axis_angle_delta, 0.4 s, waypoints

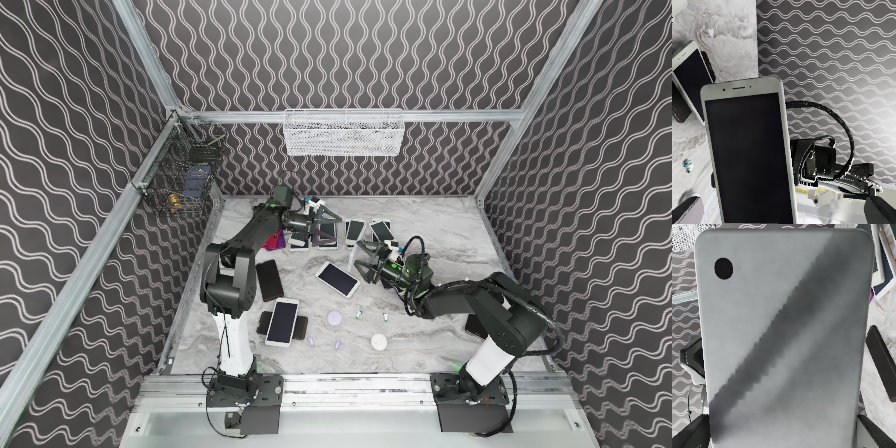R 335 -11 186, 58 82 -2, -20 12 -97, 78. L 395 60 227, -7 -98 -20, 5 -20 98, 89. Camera -116 61 900, 62 -1 -78, -1 -100 0

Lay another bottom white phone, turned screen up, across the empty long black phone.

right position: 0.2 -0.1 2.0; rotation: 0.53 -0.83 -0.16 4.9; gripper: 3.7
left position: -0.7 -0.2 -0.7; rotation: -0.31 0.91 -0.28 4.4; gripper: 9.0
